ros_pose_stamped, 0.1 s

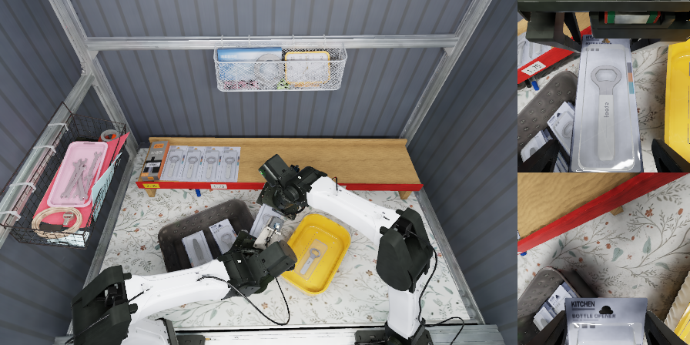R 363 3 144, 35 21 -91, -35 -88 -33, 67. L 244 50 150, 78 -7 -62, -34 -88 -34, 88. Camera -107 54 902, 62 -1 -78, -2 -100 -1
right_pose: {position: {x: 0.3631, y: 0.0032, z: 0.1442}, orientation: {x: -0.957, y: 0.204, z: -0.153, w: 0.141}}
right_gripper: {position: 0.0673}
left_pose: {position: {x: 0.2437, y: 0.0497, z: 0.1496}, orientation: {x: -0.868, y: 0.235, z: -0.431, w: 0.077}}
left_gripper: {position: 0.0884}

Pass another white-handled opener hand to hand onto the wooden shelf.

right_pose: {position: {x: 0.3632, y: 0.0030, z: 0.1442}, orientation: {x: -0.956, y: 0.205, z: -0.154, w: 0.141}}
right_gripper: {position: 0.0543}
left_pose: {position: {x: 0.2513, y: 0.0492, z: 0.1390}, orientation: {x: -0.868, y: 0.240, z: -0.428, w: 0.081}}
left_gripper: {position: 0.0889}
